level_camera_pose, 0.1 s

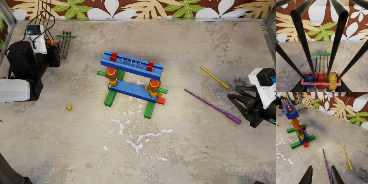R 263 535 281, -59 41 69, 76 1 65, 31. L -318 607 521, 5 32 94, 100 -2 -5, 43. Camera 720, -1 88 48, 100 1 0
R566634320441541569576501565031 L420652380505532594600498495043

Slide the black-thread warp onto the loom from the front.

L424648377507531595600495494000
